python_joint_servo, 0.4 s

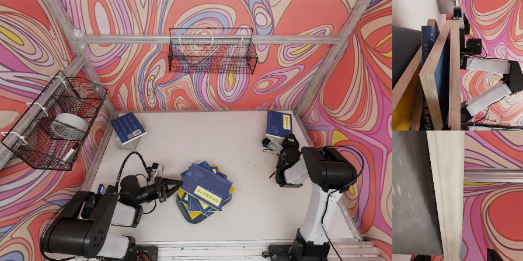R joints -4 124 39 83 25 -90, 471 -408 91, 88 -48 -3, 3 -1 100, 46. L joints -6 88 6 73 65 -81, 229 128 125, 32 -95 -7, 3 -6 100, 9. Camera -51 66 798, 64 -1 -77, -1 -100 0
right.servo_j([-0.068, 2.163, 0.689, 1.443, 0.428, -1.563])
right.gripper.move(0.046)
left.servo_j([-0.110, 1.544, 0.102, 1.269, 1.140, -1.421])
left.gripper.move(0.009)

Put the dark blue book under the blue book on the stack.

right.servo_j([-0.069, 2.180, 0.706, 1.446, 0.435, -1.563])
right.gripper.move(0.000)
left.servo_j([-0.109, 1.618, 0.086, 1.356, 1.138, -1.417])
left.gripper.move(0.038)
